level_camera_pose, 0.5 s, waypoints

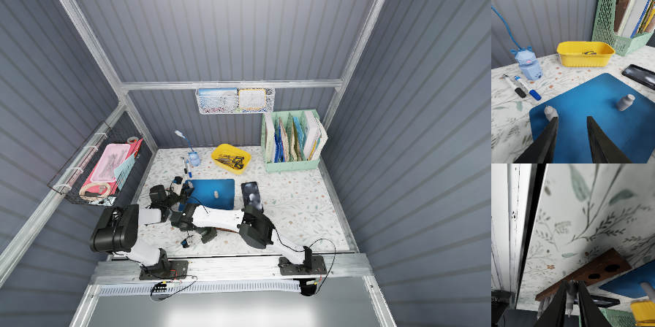R -164 832 261, 20 98 9, -51 2 86, 15. L -314 809 496, 48 36 80, 86 -1 -51, 41. Camera 892, -1 77 63, 100 1 0
R459708315520598509449502586015 L422702374548536580586499449041

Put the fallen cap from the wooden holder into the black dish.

R456701320516598511446499584009
